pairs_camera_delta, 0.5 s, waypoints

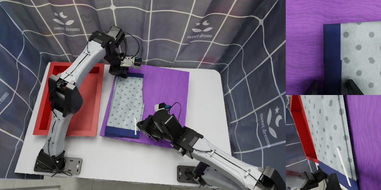R -15 123 805, -70 -8 71, 54 59 60, 0. L -82 -107 928, 37 43 82, -12 90 -42, 42. Camera 920, 2 -40 -91

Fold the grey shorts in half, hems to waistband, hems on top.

R: position x=+0 y=+0 z=+0 rotation rx=+0.0 ry=+0.0 rz=+0.0 | L: position x=-1 y=-4 z=-15 rotation rx=+1.4 ry=+0.4 rz=-0.1 grip=-1
